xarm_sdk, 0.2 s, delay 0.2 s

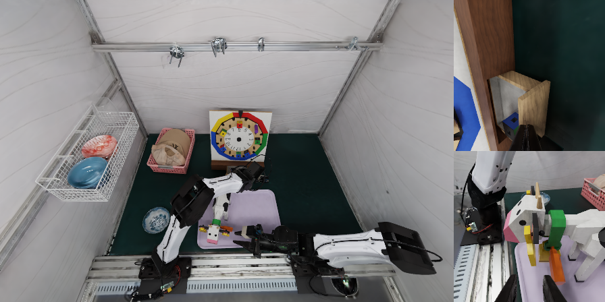R 70 21 146, 21 94 -27, 98 -22 2, 27. L 396 -35 53, 66 -5 -75, -75 3 -66, 0. Camera -121 64 881, 64 -1 -77, -2 -100 0
right.set_servo_cartesian([69.8, 20.9, 146.0, 175.8, -74.1, 81.5])
right.set_gripper_position(253)
left.set_servo_cartesian([395.9, -34.5, 53.4, -138.9, -1.1, -93.3])
left.set_gripper_position(0)

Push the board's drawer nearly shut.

right.set_servo_cartesian([69.8, 20.8, 145.8, 175.8, -74.1, 81.5])
right.set_gripper_position(262)
left.set_servo_cartesian([430.6, -36.3, 37.4, -140.8, 0.8, -94.8])
